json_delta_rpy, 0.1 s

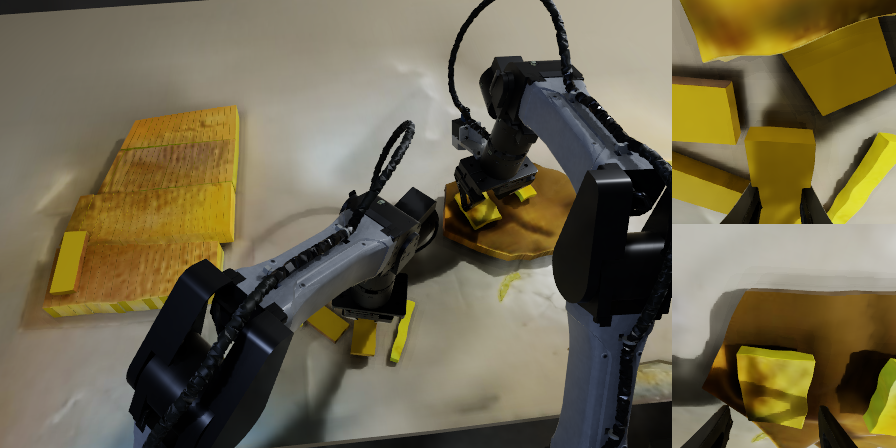R 447 -275 66, 0 0 -100, 26 -96 0, 61. L 286 -57 22, -2 1 -100, -25 -97 -1, 29. Camera 23 22 707, 53 -6 -84, -12 -99 0

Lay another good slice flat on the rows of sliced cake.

{"right": {"position": {"x": -0.5, "y": 0.2, "z": 3.2}, "grip": 0.67}, "left": {"position": {"x": 1.6, "y": 6.1, "z": 11.0}, "rotation": {"roll": 0.2, "pitch": 0.1, "yaw": 0.3}, "grip": 0.29}}
